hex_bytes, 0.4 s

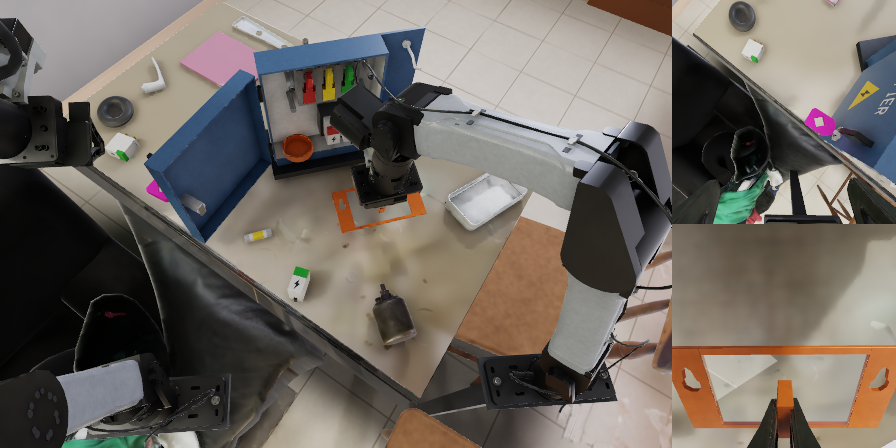R 91 609 370, 1 99 14, 97 -4 24, 10. L -325 389 305, -5 89 46, 100 1 8, 92. Camera 693, 2 88 47, 100 -2 0

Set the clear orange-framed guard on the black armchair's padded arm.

7C081299380D725808FFF800800800800800800000
